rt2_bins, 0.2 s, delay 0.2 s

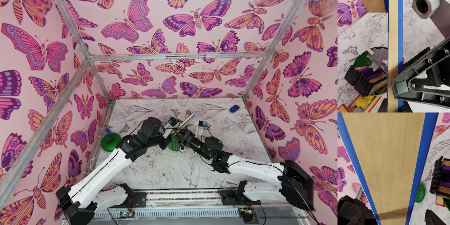R 257 27 272, 65 76 1, 29 -24 -93, 67. L 243 60 275, 51 -62 -60, -81 -59 -8, 15. Camera -105 73 888, 62 0 -78, -2 -100 -1

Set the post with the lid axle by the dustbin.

0 128 128 128 128 128 128 70 128 128 128 128 128 128 255
